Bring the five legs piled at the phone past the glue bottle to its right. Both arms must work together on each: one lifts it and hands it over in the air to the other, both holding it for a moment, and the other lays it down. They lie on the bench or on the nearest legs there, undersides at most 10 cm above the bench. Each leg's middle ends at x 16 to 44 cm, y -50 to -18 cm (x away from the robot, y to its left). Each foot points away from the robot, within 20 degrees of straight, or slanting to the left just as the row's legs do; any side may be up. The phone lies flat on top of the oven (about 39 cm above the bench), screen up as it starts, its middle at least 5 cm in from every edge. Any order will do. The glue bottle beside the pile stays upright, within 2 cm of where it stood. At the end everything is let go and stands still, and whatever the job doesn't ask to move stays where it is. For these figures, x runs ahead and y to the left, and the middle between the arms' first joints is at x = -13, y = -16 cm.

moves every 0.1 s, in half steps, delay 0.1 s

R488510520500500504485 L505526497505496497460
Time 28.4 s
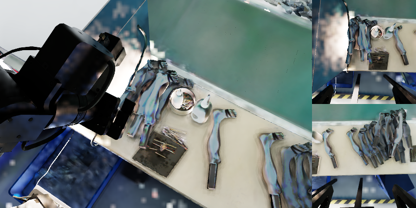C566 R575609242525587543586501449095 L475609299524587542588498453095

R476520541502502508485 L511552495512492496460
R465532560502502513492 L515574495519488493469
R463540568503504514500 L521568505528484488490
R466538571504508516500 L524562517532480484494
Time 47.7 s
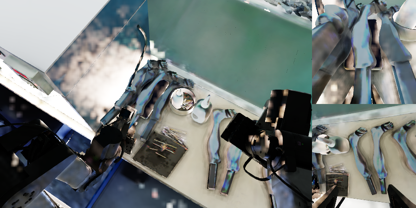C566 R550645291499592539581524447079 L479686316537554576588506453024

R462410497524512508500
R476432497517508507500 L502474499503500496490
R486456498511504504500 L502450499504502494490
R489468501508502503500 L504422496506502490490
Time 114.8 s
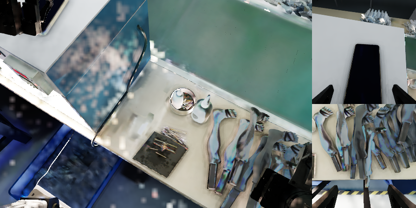C566 R564639259517594529587500450079 L440574333520553583597501476094

L495524446478504500500
L499524453479504499500
L499514458486504498500
L499508462490504498500
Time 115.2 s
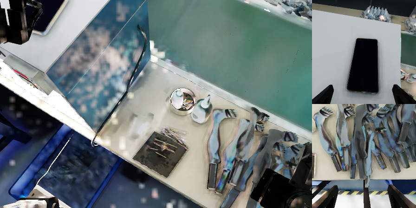C566 R564639259517594529587500450079 L439575327520557579597500476094

L500506464490504498500
L500506469490504498500
L502506472490504498500
L500510473490504498500
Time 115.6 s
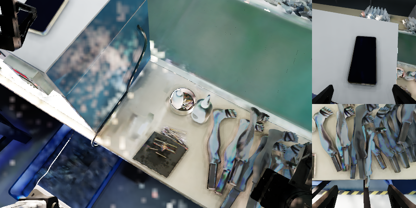C566 R564639259517594529587500450079 L438573324520557580597500476094

L503512479490504498500
L503512483491504500500
L504512487491504500500
L504514489491504500500
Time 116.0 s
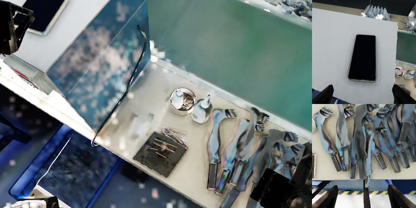C566 R564639259517594529587500450079 L438572322520558579597500475094

L504514491490504498500
L503516492490502498500
L502514495493502499500
L502514499493502499500
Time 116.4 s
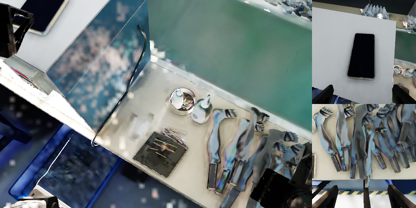C566 R564639259517594529587500450079 L438573321521559578597499474094

L501510502
L500508504
L499504503
hold
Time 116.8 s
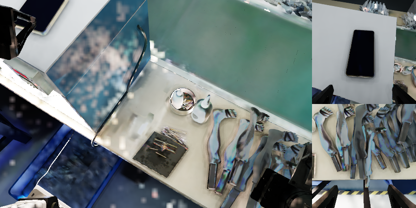C566 R564639259517594529587500450079 L439575321522561576596498474094

L502496499
L502496499
L500496500
L500496500
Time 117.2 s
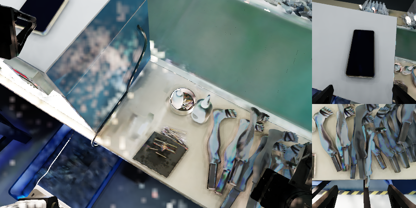C566 R564639259517594529587500450079 L439575321522561576596498474094

L500496500
L500496500
L500496500
L500496500
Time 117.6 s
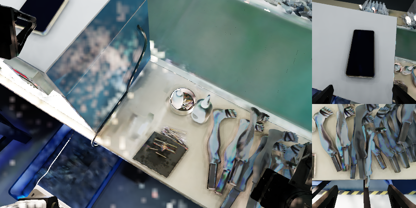C566 R564639259517594529587500450079 L439575321522561576596498474094

L500496500
hold
hold
hold
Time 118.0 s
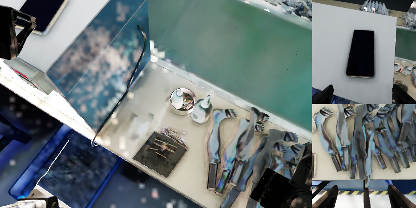C566 R564639259517594529587500450079 L439575321522561576596498474094

done
